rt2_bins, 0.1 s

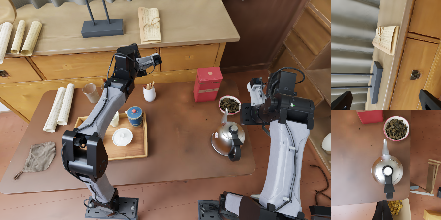R 272 -270 316, 47 1 -88, 3 -100 0, 0. L 549 142 341, 96 -8 -25, -27 -22 -94, 88. Camera -86 -1 883, 55 3 -83, 3 -100 -1

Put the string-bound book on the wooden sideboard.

0 128 128 128 128 128 128 255 128 129 127 128 128 128 10
